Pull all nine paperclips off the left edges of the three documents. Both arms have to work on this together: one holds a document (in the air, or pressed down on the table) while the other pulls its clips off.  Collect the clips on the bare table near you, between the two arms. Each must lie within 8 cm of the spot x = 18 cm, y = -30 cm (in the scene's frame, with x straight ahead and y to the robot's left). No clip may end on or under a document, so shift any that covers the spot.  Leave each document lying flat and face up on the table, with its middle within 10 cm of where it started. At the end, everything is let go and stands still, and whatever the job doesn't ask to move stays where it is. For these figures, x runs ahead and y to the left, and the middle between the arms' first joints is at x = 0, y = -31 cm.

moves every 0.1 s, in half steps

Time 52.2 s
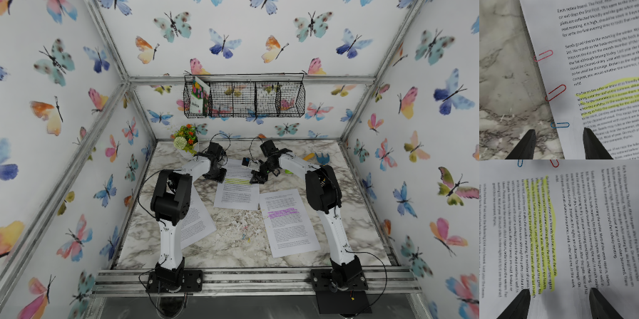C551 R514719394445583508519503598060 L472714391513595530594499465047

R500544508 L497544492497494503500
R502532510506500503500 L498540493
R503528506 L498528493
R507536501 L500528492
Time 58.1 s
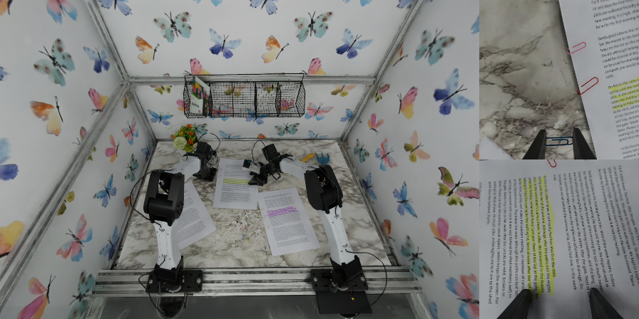C551 R512721395437577511518500598060 L461713392511595530594500466026

R524574487494504480500 L499506496
R524574487494504480500 L500504497
R524574487494504480500
R524574487494504480500
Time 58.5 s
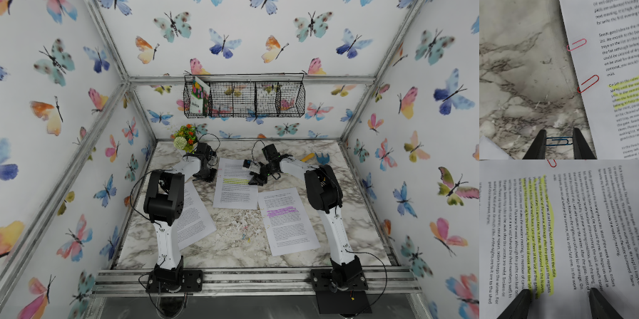C551 R512721395437577511518500598060 L461714391510595530594500466026

R524574487494504480500
R524574487494504480500
R524574487494504480500 L517500483500496500500
R524574487494504480500 L532500464500492500500
R524574487494504480500 L547498445500488500500
R524574487494504480500 L558486442503486500500
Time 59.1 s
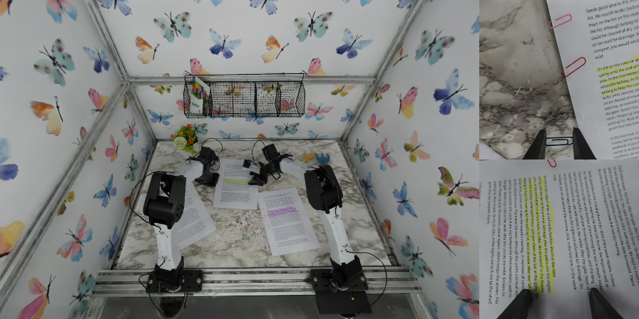C551 R512721395437577511518500598060 L465716384510596527595499468027

R524574487494504480500 L560482447506484500500
R524574487494504480500 L554484449506482500500
R524574487494504480500 L550490448506480500500
R524574487494504480500 L549492447504478501500
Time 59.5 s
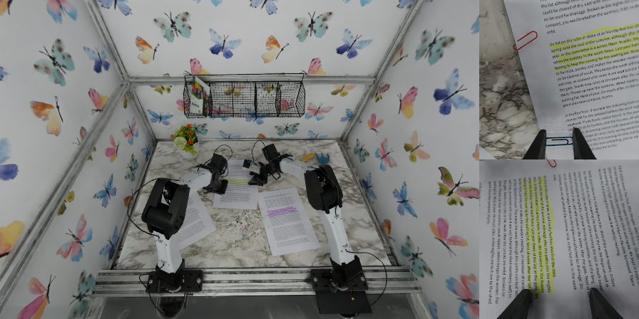C551 R512721395437577511518500598060 L475715374509596528596499471027

R524574487494504480500 L550492445504478501500
R524574487494504480500 L549490447504478501500
R524574487494504480500 L547490445504476501500
R524574487494504480500 L546492444504476501500
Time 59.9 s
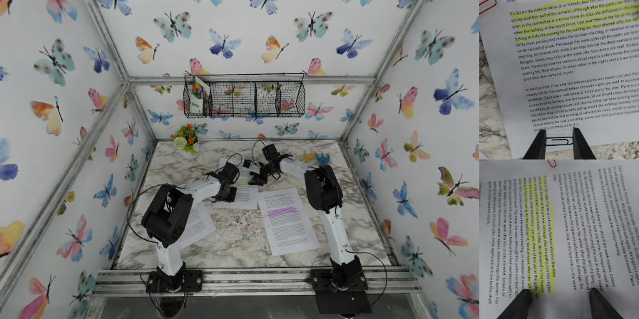C551 R512721395437577511518500598060 L485714364508595529597499477027

R524574487494504480500 L546492441504476501500
R524574487494504480500 L544494440503476503500
R524574487494504480500 L541494440503476503500
R524574487494504480500 L540496438501476504500
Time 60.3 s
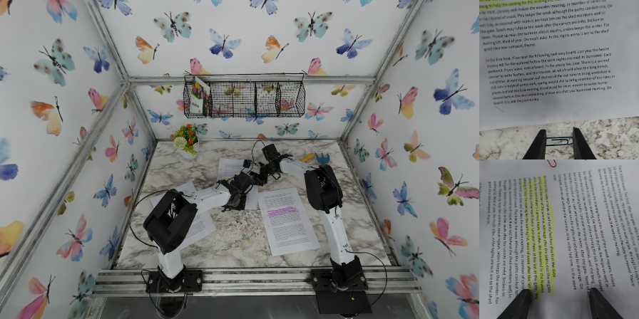C551 R512721395437577511518500598060 L495714354507595530598499483027

R524574487494504480500 L536496437501474504500
R524574487494504480500 L536496437503474506500
R524574487494504480500 L536496440503474506500
R524574487494504480500 L532494447503476506500
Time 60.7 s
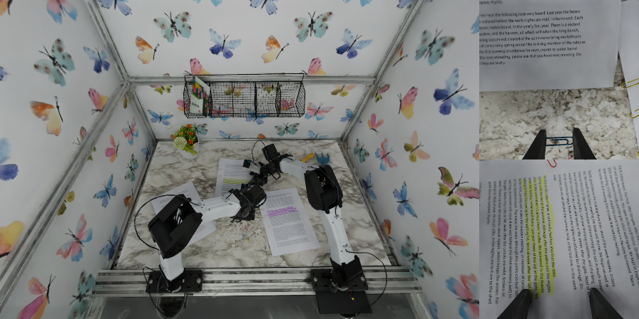C551 R512721395437577511518500598060 L503714342504595530599499489027

R524574487494504480500 L523492464503478506500
R524574487494504480500 L517502477504480504500
R524574487494504480500 L510514484504484507500
R524574487494504480500 L507524484503486508500
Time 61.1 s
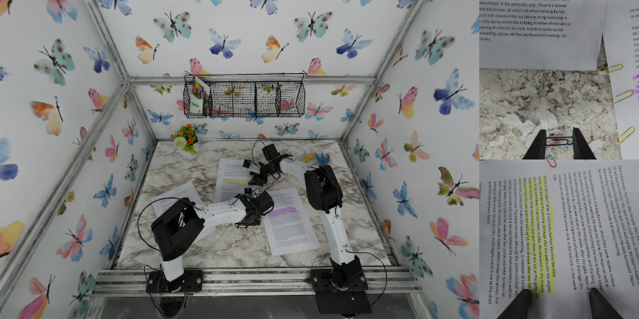C551 R512721395437577511518500598060 L508713337504595531600498495027

R524574487494504480500 L503524489503490508500
R524574487494504480500 L500524497503492508500
R524574487494504480500 L496522504504494507500
R524574487494504480500 L493528504503494508500
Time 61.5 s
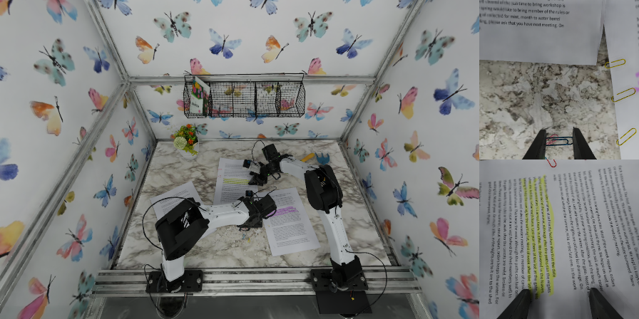C551 R512721395437577511518500598060 L509716336503595531600498497027

R524574487494504480500 L492530503503496508500
R524574487494504480500 L490532502503496508500
R524574487494504480500 L489528500503496508500
R524574487494504480500 L490520502503496508500
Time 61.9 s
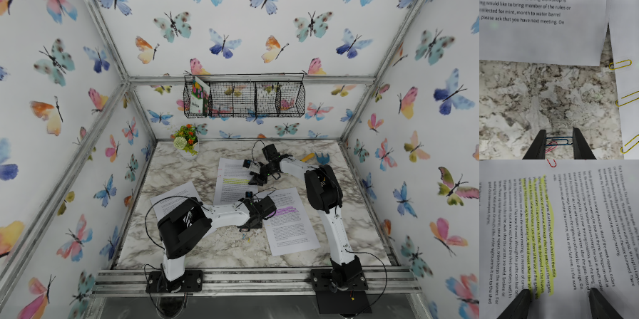C551 R512721395437577511518500598060 L509718336503595531600498498027

R524574487494504480500 L490516502503498508500
R524574487494504480500 L489512500502498510514
R524574487494504480500 L489510500502498510513
R524574487494504480500 L489510500502498510509
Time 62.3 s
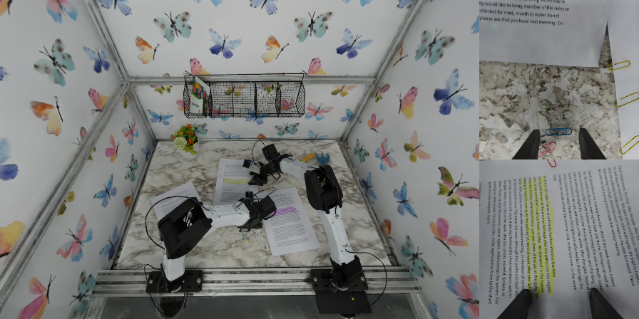C551 R512721395437577511518500598060 L509718336503595532600497498039

R524574487494504480500 L487512499502498510500
R524574487494504480500 L487512499502498510500
R524574487494504480500 L487512499502498510500
R524574487494504480500 L489512500502498510500
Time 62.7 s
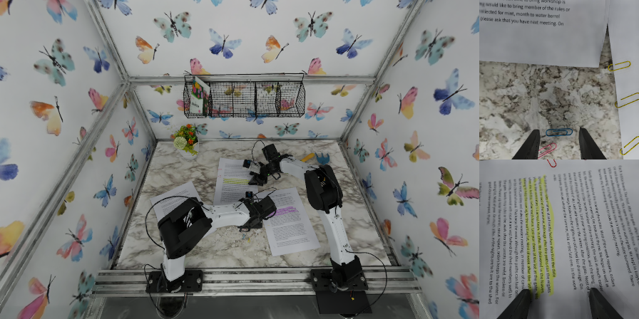C551 R512721395437577511518500598060 L509718337503595532600498498039

R524574487494504480500 L489510500502498510500
R524574487494504480500 L490508499502498507500
R524574487494504480500 L494502500
R524574487494504480500
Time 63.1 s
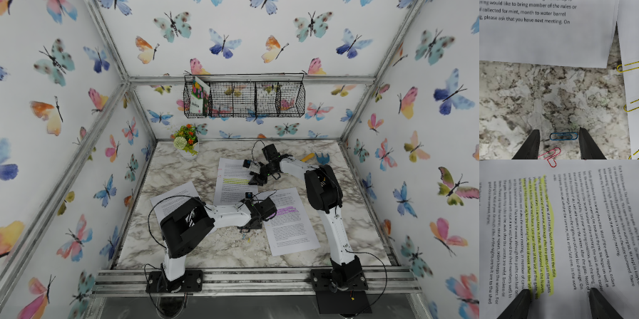C551 R512721395437577511518500598059 L508720337500594533600501499039

R524574487494504480500
R524574487494504480500
R524574487494504480500
R524574487494504480500
R524574487494504480500 L497474506499496499500
R524574487494504480500 L493450513499494499500
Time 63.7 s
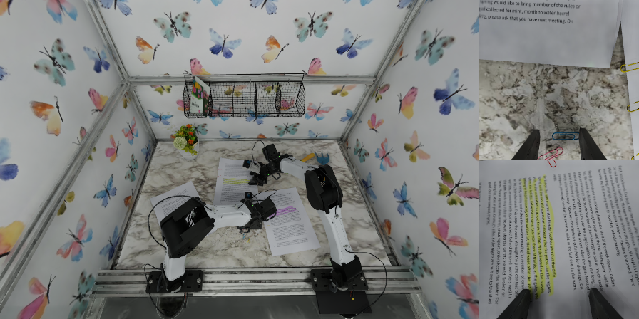C551 R512721395437577511518500598060 L507719336498595532600502500039

R524574487494504480500 L482446539499490499500
R524574487494504480500 L473448560501488496500
R524574487494504480500 L460462576501488496500
R524574487494504480500 L456472577501492496500
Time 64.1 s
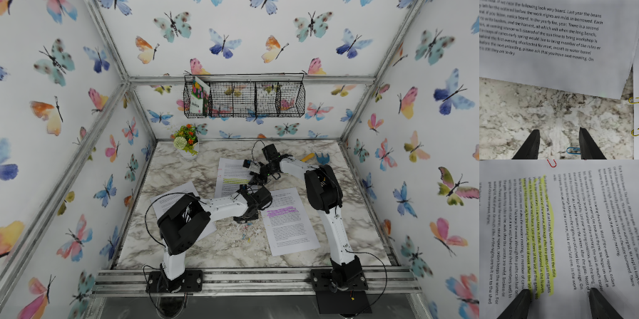C551 R512721395437577511518500598060 L502715345494595532600503508039

R524574487494504480500 L463474578501494496505
R524574487494504480500 L469478578500496494505
R524574487494504480500 L470484580500498494500
R524574487494504480500 L467494577499498496500
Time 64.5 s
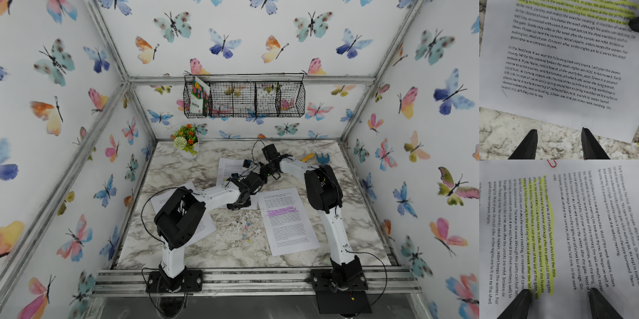C551 R512721395437577511518500598059 L494712358492594533599503515043

R524574487494504480500 L466498576497498497500
R524574487494504480500 L467496577497498494500
R524574487494504480500 L469492578497498494500
R524574487494504480500 L469494578497498494500
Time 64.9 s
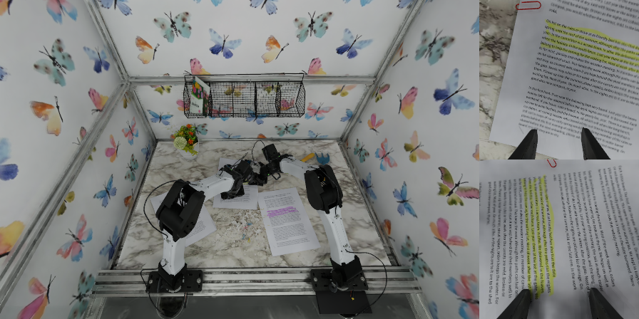C551 R512721395437577511518500598059 L487712370490594532598503521043

R524574487494504480500 L467494577499498496505
R524574487494504480500 L467496577499498496505
R524574487494504480500 L465496577499498496500
R524574487494504480500 L463496578499498496500
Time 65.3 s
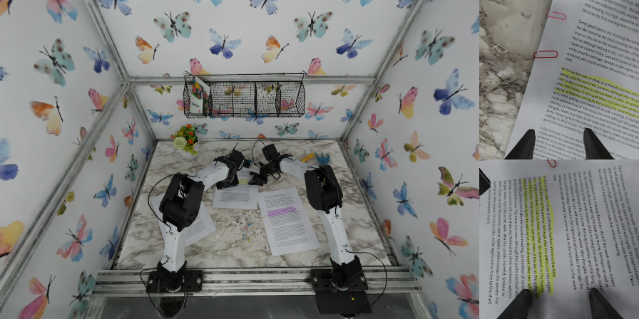C551 R512721395437577511518500598059 L481712383489594532597503526048

R524574487494504480500 L463494578499496496500
R524574487494504480500 L463496576496496496500
R524574487494504480500 L466500573496496496500
R524574487494504480500 L469506561496498496500
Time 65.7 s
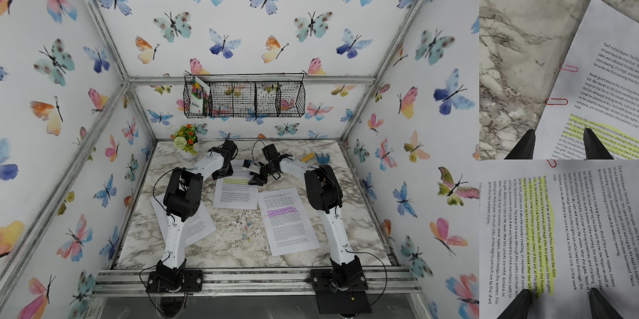C551 R512721395437577511518500598059 L474712396487594531595502531048

R524574487494504480500 L478508540
R524574487494504480500 L491520521496502496500
R524574487494504480500 L499526513499504496500
R524574487494504480500 L504524510500504494500
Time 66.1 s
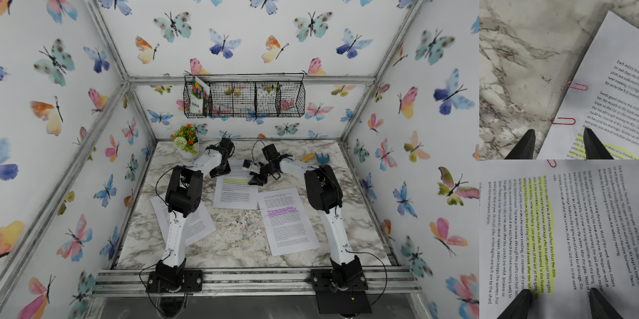C551 R512721395437577511518500598059 L471714399486595529594504533048

R524574487494504480500 L504526510501504493500
R524574487494504480500 L503528508500504494500
R524574487494504480500 L503532508500504494500
R524574487494504480500 L503528508500504494500
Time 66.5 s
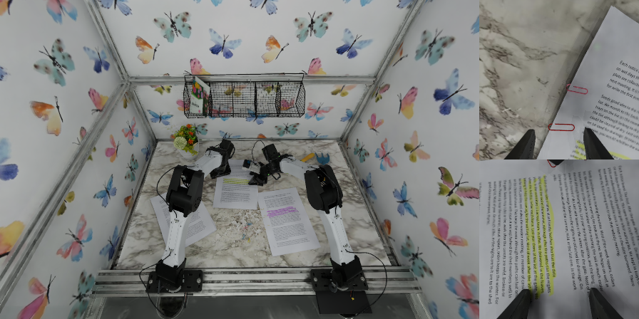C551 R512721395437577511518500598059 L472717399486595529595503532048

R524574487494504480500 L502526507500504494500
R524574487494504480500 L502526507500504494500
R524574487494504480500 L502528507500504494500
R524574487494504480500 L502526507500504494500
